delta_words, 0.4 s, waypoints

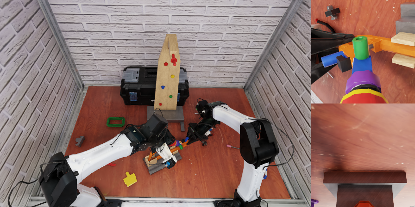R 176 813 407, -54 80 -27, 45 0 -90, 16. L 71 717 357, 58 75 31, -73 65 -22, 46. Camera 887, 1 78 63, 100 -1 0

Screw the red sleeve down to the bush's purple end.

R right 2 away 2 tipaway 0 close 16 L right 1 up 1 near 2 tipnear 22 ccw 27 tipright 11 close 3
